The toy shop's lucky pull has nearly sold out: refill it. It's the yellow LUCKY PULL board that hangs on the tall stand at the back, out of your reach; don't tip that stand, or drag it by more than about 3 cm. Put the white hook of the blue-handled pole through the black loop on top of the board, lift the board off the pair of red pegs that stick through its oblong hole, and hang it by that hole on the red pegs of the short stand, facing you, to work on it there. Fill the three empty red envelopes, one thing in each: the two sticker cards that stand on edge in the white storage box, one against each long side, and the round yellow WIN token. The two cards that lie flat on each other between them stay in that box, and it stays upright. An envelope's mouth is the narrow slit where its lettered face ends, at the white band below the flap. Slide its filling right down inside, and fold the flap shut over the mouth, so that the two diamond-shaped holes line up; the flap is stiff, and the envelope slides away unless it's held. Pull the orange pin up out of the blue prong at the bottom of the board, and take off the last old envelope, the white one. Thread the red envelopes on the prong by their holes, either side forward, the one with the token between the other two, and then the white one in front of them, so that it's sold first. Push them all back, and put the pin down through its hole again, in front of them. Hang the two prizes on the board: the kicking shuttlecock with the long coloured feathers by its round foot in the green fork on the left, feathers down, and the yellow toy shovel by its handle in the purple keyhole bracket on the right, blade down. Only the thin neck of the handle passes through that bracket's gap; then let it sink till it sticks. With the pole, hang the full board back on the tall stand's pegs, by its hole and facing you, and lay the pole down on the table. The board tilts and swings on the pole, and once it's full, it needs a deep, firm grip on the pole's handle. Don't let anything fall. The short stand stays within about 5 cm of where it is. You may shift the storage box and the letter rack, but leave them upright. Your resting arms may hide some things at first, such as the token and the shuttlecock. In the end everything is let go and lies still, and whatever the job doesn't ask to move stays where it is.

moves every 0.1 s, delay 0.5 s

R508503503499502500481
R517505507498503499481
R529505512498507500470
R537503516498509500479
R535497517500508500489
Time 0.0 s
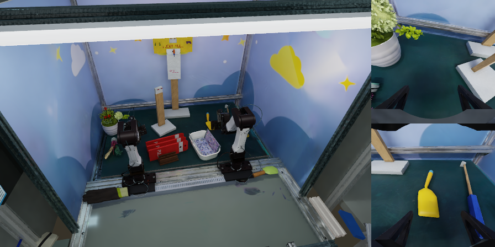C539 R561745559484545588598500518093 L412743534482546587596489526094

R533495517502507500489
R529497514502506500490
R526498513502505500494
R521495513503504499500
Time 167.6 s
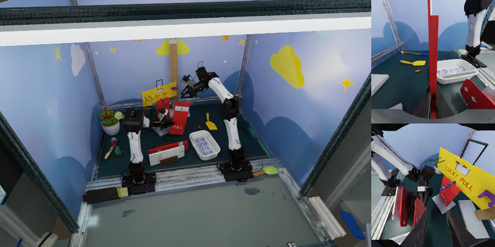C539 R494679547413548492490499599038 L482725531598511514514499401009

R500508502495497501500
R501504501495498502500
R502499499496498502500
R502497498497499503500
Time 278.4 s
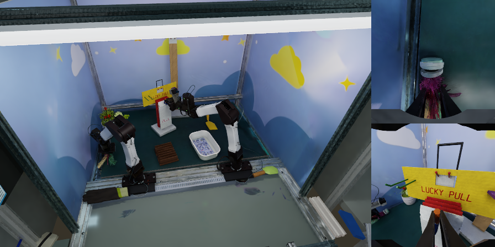C539 R466691553417500556556500583011 L369762494481590539597511523025

L521456497508499497500
L519470499507499496500
R507499495 L524473503510499496500
R514498491 L530472506513500497500
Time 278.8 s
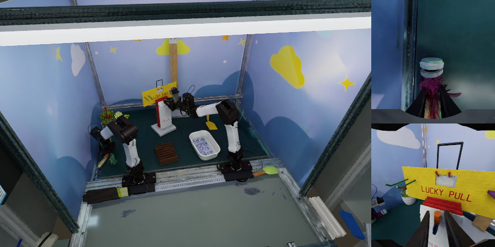C539 R466691553417500556556500583030 L372757492483591537597510521025

R517495488499500501500 L533470507515500498500
R525492489497501501500 L536470509516501499500
R530496491495503500500 L535472510517500498500
R533504493493504498500 L533474510516500498500
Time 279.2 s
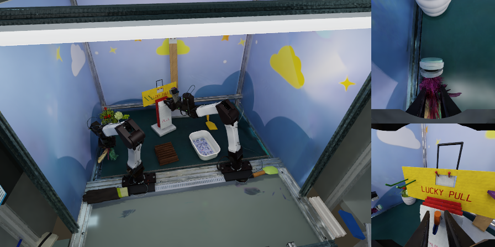C539 R466691553417500556556500583030 L376744491481588544597510522025

R533512502490507496506 L532472511517500498500
R533518511488509495506 L532471511518500499500
R530518515488509495500 L528474510517499499500
R532520519487511494500 L527473511518499501500
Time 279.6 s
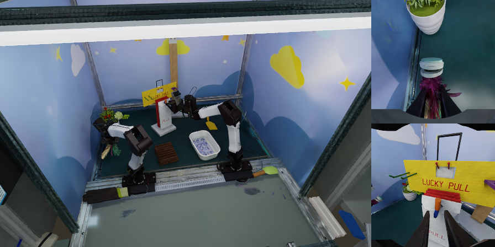C539 R470695550417504556556501583030 L381733493479581555597510523025

R534520520486511493500 L526470512520498502500
R530515517487510494500 L521475510517498502500
R531516517487510494500 L520474510518497503500
R530516518487511494500 L520473511518498503500
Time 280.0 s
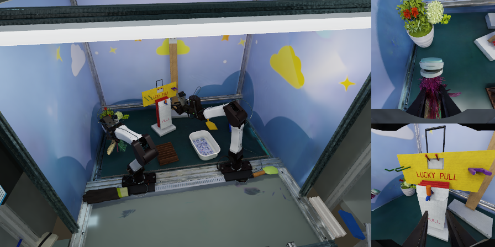C539 R480699550421512560560506579035 L392722497478568570597508522025

R528513518488510495500 L520476511517498503500
R529511520488511495506 L520474511518498502500
R530512521488511495506 L521472512520497502500
R527513519488510495500 L519474511520497502500
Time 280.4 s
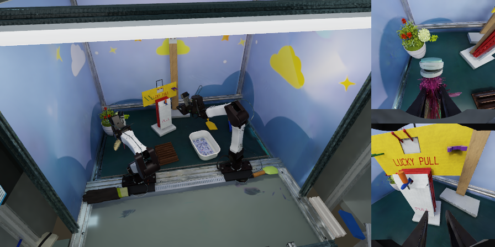C539 R490707556429527565569511572035 L403713500479554582598507520025

R528519520487511494500 L519471512522496501500
R529524521485511493500 L518468512524495501500
R527523519486511493500 L515468511523494501500
R530524520486511492500 L516467512525494500500
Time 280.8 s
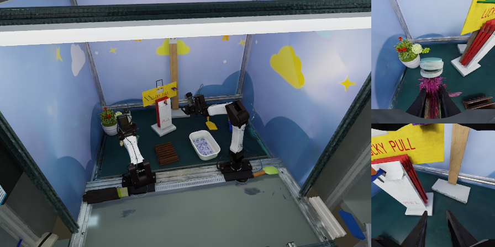C539 R498713561437540567576515563039 L413706504483540590599507515025

R531524521485512492500 L516466512526494500500
R527521519487510493500 L513471511523494499500
R529523519486511493506 L516474512523495499500
R531525518485511492506 L518475513524496499500
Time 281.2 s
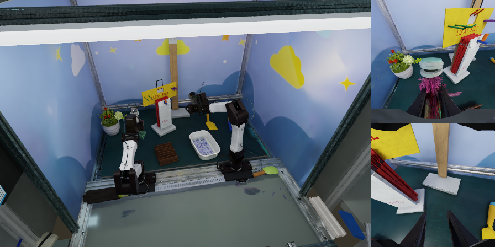C539 R507719567447551568583517553040 L425701508489525596599507509025

R527521516487510493500 L516478510521496499500
R530523517486511492500 L518474510524497499500
R532525516484512492500 L519467509528497498500
R528521515486510493500 L516469506526497497500
